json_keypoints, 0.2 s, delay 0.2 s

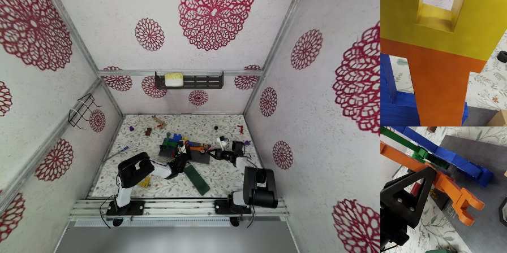R 293 -189 126, 37 87 -33, 42 -47 -78, 16. L 352 -46 98, 94 -25 -24, -19 -95 26, 17. Camera -118 -61 887, 64 -1 -77, -1 -100 0
{"right": {"points": [247.8, -293.2, 164.7, 285.3, -180.7, 139.3, 300.2, -197.5, 111.7]}, "left": {"points": [239.0, -16.3, 126.2, 348.2, -64.0, 102.7, 355.2, -28.6, 93.0]}}

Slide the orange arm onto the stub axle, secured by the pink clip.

{"right": {"points": [247.8, -293.3, 164.7, 288.6, -184.4, 133.1, 297.0, -193.9, 117.6]}, "left": {"points": [240.7, -16.9, 133.6, 352.5, -53.1, 107.3, 355.7, -34.1, 102.1]}}
